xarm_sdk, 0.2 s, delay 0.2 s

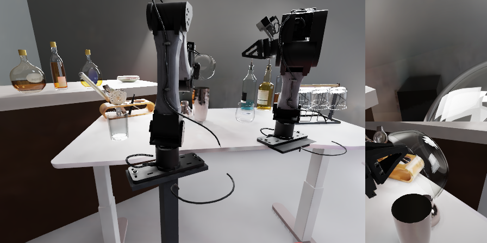R 193 -210 308, 85 49 -21, 50 -87 -1, 92. L 383 -42 261, 79 -57 24, -55 -82 -12, 7. Camera -427 393 276, 86 -42 -30, -44 -90 0
right.set_servo_cartesian([192.6, -210.1, 307.7, -178.4, -77.9, 28.5])
right.set_gripper_position(846)
left.set_servo_cartesian([382.6, -42.4, 261.3, -27.2, -74.3, 172.4])
left.set_gripper_position(61)

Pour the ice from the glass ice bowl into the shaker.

right.set_servo_cartesian([192.5, -210.3, 307.4, -178.2, -77.9, 28.3])
right.set_gripper_position(850)
left.set_servo_cartesian([376.5, -31.9, 281.2, -21.0, -69.0, 168.0])
left.set_gripper_position(0)
